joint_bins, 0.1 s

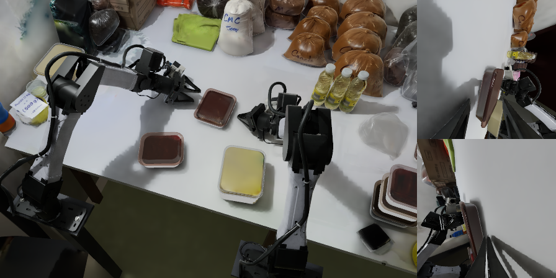R joints 12 129 68 15 -47 54, 464 -123 14, 35 81 -47, -21 -43 -88, 0. L joints -12 137 88 6 52 -55, 496 51 33, 23 -87 -43, 13 -41 90, 50. Camera -240 -196 959, 52 14 -84, 26 -96 1

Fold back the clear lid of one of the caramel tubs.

129 127 127 128 128 129 0 125 128 128 130 125 125 138
